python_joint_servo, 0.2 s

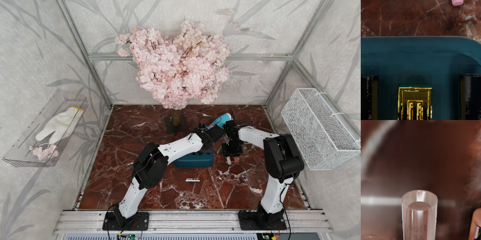R joints 15 110 69 -49 0 14, 322 -214 22, -1 1 -100, 2 -100 -1, 29. L joints -52 124 102 -51 -19 -49, 338 -49 97, 44 -2 -90, -2 -100 2, 31. Camera -117 60 889, 63 0 -77, 0 -100 0
right.servo_j([0.263, 1.924, 1.209, -0.861, -0.004, 0.246])
right.gripper.move(0.029)
left.servo_j([-0.909, 2.156, 1.782, -0.894, -0.329, -0.856])
left.gripper.move(0.031)

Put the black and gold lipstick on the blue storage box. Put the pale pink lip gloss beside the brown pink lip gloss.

right.servo_j([0.254, 1.937, 1.200, -0.852, -0.005, 0.261])
left.servo_j([-0.913, 2.184, 1.779, -0.872, -0.366, -0.877])
left.gripper.move(0.037)
